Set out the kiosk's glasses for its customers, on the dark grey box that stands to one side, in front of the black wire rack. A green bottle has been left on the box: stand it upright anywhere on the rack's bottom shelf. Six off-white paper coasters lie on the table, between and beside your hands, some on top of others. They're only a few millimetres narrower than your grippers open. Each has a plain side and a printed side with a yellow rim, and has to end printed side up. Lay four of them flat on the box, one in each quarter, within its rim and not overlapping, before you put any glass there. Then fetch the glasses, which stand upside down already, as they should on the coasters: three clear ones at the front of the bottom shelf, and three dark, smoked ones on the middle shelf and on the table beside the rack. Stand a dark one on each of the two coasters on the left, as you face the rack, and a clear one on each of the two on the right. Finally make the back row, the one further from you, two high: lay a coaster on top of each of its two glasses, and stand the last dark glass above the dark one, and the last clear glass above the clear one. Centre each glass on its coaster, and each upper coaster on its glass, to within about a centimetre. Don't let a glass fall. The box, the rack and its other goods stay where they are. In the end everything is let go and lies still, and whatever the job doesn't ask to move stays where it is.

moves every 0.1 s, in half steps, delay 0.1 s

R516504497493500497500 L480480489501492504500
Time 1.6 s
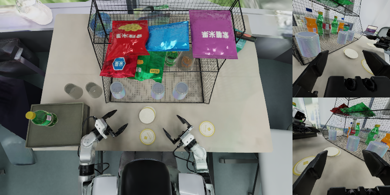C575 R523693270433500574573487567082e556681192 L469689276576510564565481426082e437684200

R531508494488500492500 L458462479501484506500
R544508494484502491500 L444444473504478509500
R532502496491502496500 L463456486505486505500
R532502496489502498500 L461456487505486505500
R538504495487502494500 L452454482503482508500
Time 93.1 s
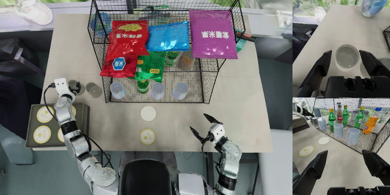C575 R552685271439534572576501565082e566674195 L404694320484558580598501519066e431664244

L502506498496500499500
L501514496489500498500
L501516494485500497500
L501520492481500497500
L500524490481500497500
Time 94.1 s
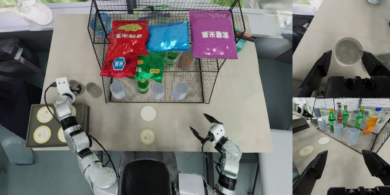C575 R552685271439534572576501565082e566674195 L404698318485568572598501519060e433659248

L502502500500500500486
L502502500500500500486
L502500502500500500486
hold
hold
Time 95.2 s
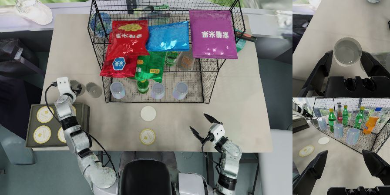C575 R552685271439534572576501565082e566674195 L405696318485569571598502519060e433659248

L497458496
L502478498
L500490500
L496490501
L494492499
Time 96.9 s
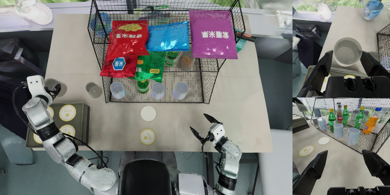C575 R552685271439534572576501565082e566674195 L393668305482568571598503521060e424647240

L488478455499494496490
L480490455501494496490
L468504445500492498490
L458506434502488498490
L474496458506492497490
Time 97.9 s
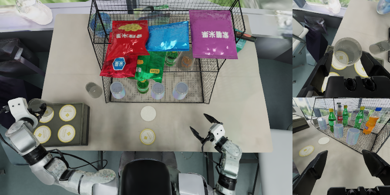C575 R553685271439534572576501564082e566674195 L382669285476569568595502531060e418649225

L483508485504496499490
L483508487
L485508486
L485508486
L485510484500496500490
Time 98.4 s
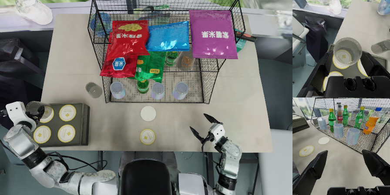C575 R553685271439534572576501564082e566674195 L380671283476568569595501532060e418650222

L486508488
L488506490
L490504492
L493506493
L493506493
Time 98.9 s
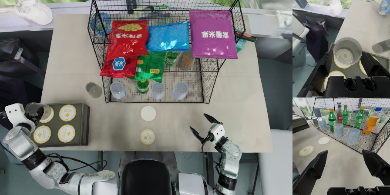C575 R553685271439534572576501564082e566674195 L379672282476568570595500532060e418651222

L493504493
L495502493
L497502496
hold
hold
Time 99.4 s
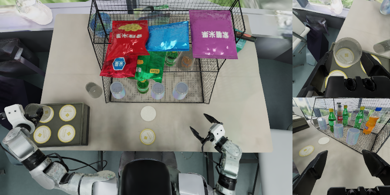C575 R553685271439534572576501564082e566674195 L378672281475568569594501534060e418652221

hold
L500510500
L502520498
L502520498
L500510500
hold
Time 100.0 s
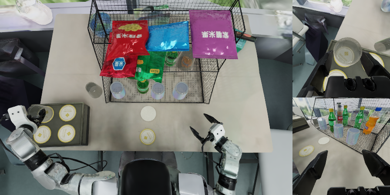C575 R553685271439534572576501564082e566674195 L379676281476569569594500533060e418653221

hold
L498500500500498500524
L498500498500498500524
L500502498500500500516
hold
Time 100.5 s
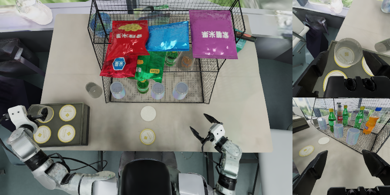C575 R553685271439534572576501564082e566674195 L378676281475568569594500534081e418654220

hold
hold
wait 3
L499482506513500506500
L496462511528500511500
L504440520537506516500
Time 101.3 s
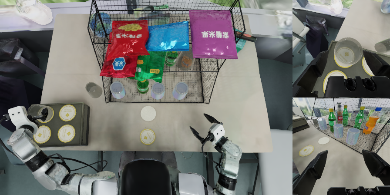C575 R553685271439534572576501564082e566674195 L378675281474564572594501534081e418655219

L511424525542510519500
L533428527528524517500
L549436526513534518500
L566454527497542517500
L574474527490544514500
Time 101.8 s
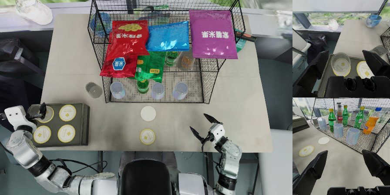C575 R553685271439534572576501564082e566674195 L385661286481547586598508517081e418657217

L575506531485540509500
L573528534487534504500
L563534531488528502500
L558540530488524500500
L558550528486520499500
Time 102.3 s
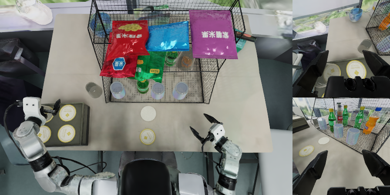C575 R553685271439534572576501564082e566674195 L399666293500555583599513491081e418655219

L560554530485518497500
L542540521487512498500
L542542517483508497500
L550546517481506495500
L558550520479508494500
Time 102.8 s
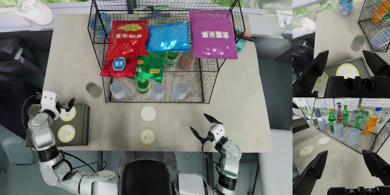C575 R553685271439534572576501564082e566674195 L412676299511565575597509478081e419656225

L543542513481506495500
L534536508483502497500
L530532507483500497500
L532528508485500497500
L526522508487500498500
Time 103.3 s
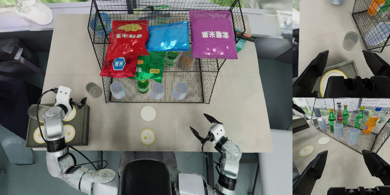C575 R553685271439534572576501564082e566674195 L420683301515572567597504474081e421658230

L517520505489500498500
L513514506492500499500
L511510504494500499500
L511510504495500497500
L511508506496500499500
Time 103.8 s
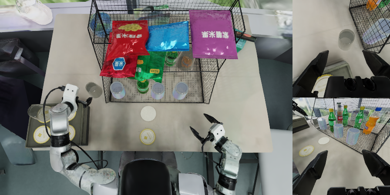C575 R553685271439534572576501564082e566674195 L424687301516577562596501473081e422658233

L512506508496500499500
L507502507
hold
hold
L501496504
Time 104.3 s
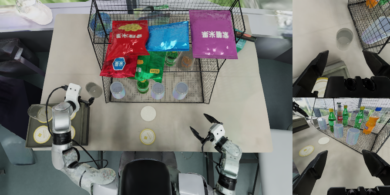C575 R553685271439534572576501564082e566674195 L425688302517578560596500472081e423658234

L501496504
L500496502
hold
hold
hold
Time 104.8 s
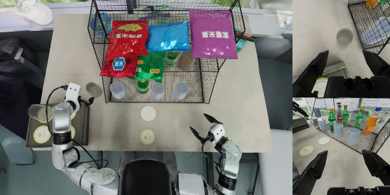C575 R553685271439534572576501564082e566674195 L426687303517578561596500473081e425659237

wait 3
L506516523
L510534547
L511548559500498500500
L503552550
L500538533
L496528523501500504500
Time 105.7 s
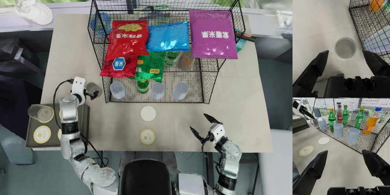C575 R553685271439534572576501564082e566674195 L428695313517577562597499475081e429660243

L500524522
L503516518500502502466
L501508508498502502466
L500504500498502502480
L502504500500502502491
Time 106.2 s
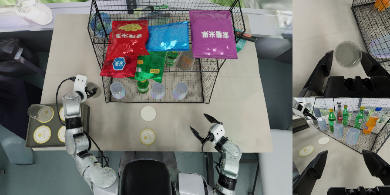C575 R553685271439534572576501564082e566674195 L428697316516577562597500475058e432661246

L504504499500502500491
L504502499500502500491
L504504499
L502504500
L502504498
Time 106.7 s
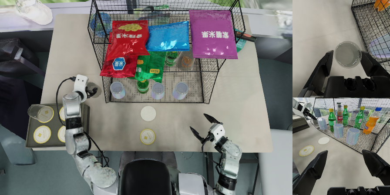C575 R553685271439534572576501564082e566674195 L428697316516576562597501474058e432661246

L502504498
L501492496
L499482494
L499464494
L495448495
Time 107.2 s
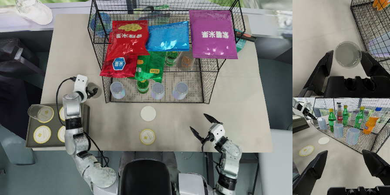C575 R553685271439534572576501564082e566674195 L428696315516578561597501474058e432660246

L500456500
L502474502
L503488504
L501488504
L499488504
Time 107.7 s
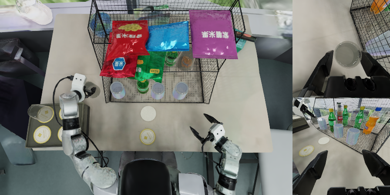C575 R553685271439534572576501564082e566674195 L428692315516578561597501474058e431658246

L499488504
L498490502
L498494500
L498496500
hold
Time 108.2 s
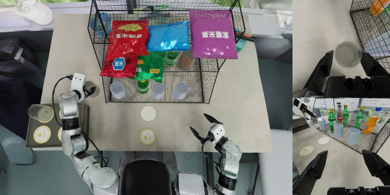C575 R553685271439534572576501564082e565674195 L428690315516577562597501474058e430656246

R495506505500502500500 L508470499500506500490
R490510512502504500500 L517442495500510500490
R485514517502506500500 L523426492498514502490
R486508513 L519456491496510503490
R486510515502504500500 L506460479496506503490
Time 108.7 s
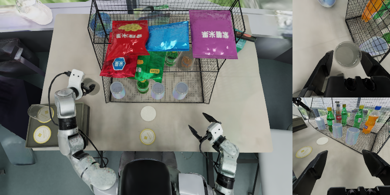C575 R551687273442534574578500562082e565675195 L431679315521576562595500468058e429652246

R485512517 L496454466496504501490
R481514520502504500500 L495436460
R483514519502506500500 L487454451498500498490
R483514521502506500500 L471476440498492498490
R483514521502504500500 L462484436498488498490
